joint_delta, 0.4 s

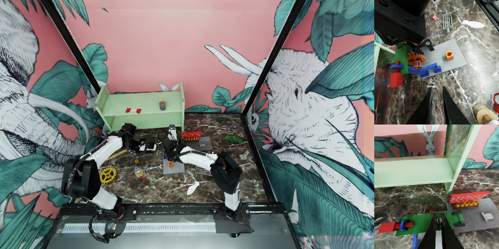R joints 54 109 79 -13 45 35, 386 21 163, 88 0 -48, 0 -100 -1, 7. L joints -8 92 65 -49 43 92, 302 147 130, 8 -70 -71, -96 14 -25, 17. Camera -106 -46 891, 63 -2 -77, -1 -100 2

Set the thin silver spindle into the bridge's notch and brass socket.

R499510491502492498493 L500500500500500500499
